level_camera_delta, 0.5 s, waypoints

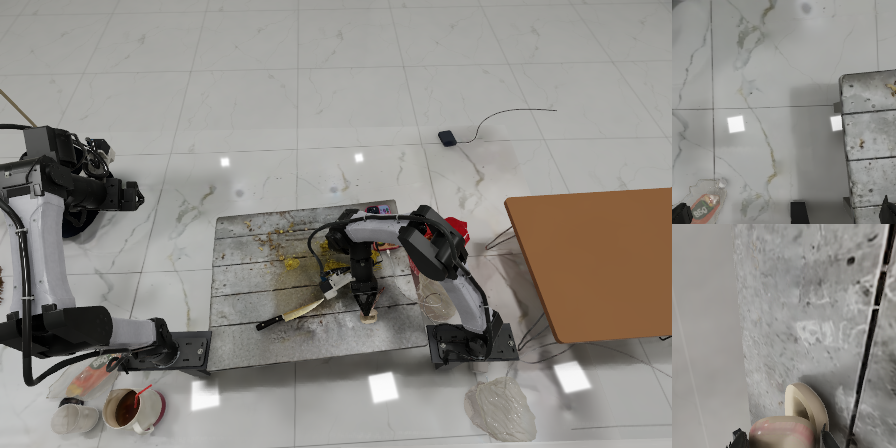R 75 917 279, 8 65 -75, -8 76 65, 34. L -491 654 448, -1 89 46, 100 0 2, 92. Camera 956, 0 86 51, 100 0 0

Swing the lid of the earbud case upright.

R502495497500500498516 L500500500500500500500
